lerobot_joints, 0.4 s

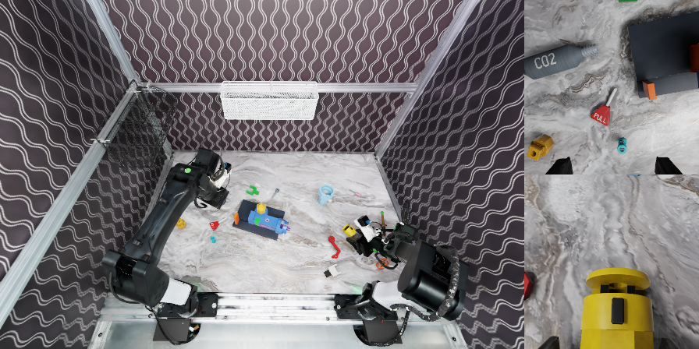R joints -33 82 21 -8 -45 -60, 254 -328 25, 60 45 -66, 59 -81 -2, 60. L joints -16 84 85 -71 0 11, 307 215 227, 33 -8 -94, -44 -89 -8, 54. Camera -104 45 890, 62 1 -79, 1 -100 0
{"right_j1.pos": -33.3, "right_j2.pos": 81.8, "right_j3.pos": 21.5, "right_j4.pos": -7.8, "right_j5.pos": -45.2, "right_j6.pos": -59.6, "right_grip.pos": 64, "left_j1.pos": -15.8, "left_j2.pos": 84.4, "left_j3.pos": 85.1, "left_j4.pos": -70.7, "left_j5.pos": 0.3, "left_j6.pos": 11.0, "left_grip.pos": 57}

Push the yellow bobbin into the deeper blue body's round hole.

{"right_j1.pos": -32.8, "right_j2.pos": 82.7, "right_j3.pos": 21.7, "right_j4.pos": -5.5, "right_j5.pos": -44.9, "right_j6.pos": -58.4, "right_grip.pos": 66, "left_j1.pos": -15.8, "left_j2.pos": 84.3, "left_j3.pos": 85.1, "left_j4.pos": -70.7, "left_j5.pos": 0.3, "left_j6.pos": 11.0, "left_grip.pos": 58}
